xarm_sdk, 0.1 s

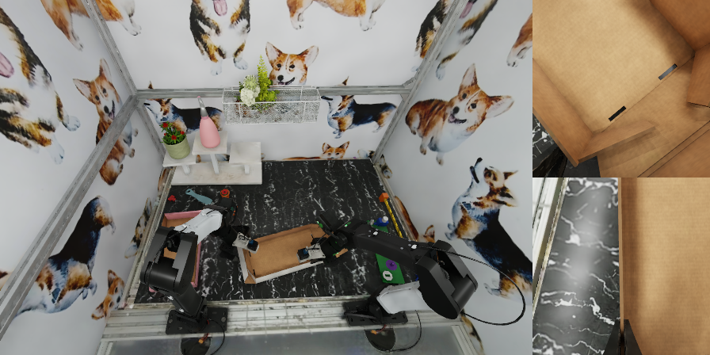R 168 -110 58, -10 43 -90, 97 24 0, 3. L 228 155 49, -16 -43 -89, -89 45 -6, 91. Camera -121 78 895, 65 -3 -76, -4 -100 0
right.set_servo_cartesian([168.4, -109.8, 57.8, 179.7, -26.5, 104.0])
right.set_gripper_position(23)
left.set_servo_cartesian([228.4, 155.2, 48.9, -176.1, -27.0, -118.5])
left.set_gripper_position(845)

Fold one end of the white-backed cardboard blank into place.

right.set_servo_cartesian([168.6, -127.7, 44.0, 180.7, -20.9, 101.6])
right.set_gripper_position(0)
left.set_servo_cartesian([223.7, 146.6, 54.9, -185.0, -23.5, -102.6])
left.set_gripper_position(850)
